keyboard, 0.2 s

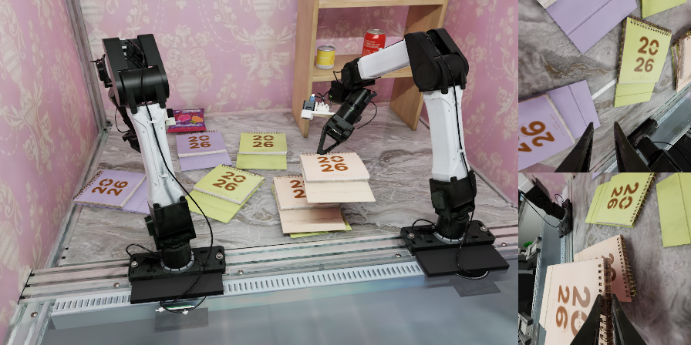R 170 548 937, -58 67 -46, 2 57 82, 15. L -258 549 905, 38 93 -5, 85 -37 -37, 28. Camera 657, 0 55 83, 100 0 0

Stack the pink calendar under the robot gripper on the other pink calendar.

R> a26 s5 q2 x15
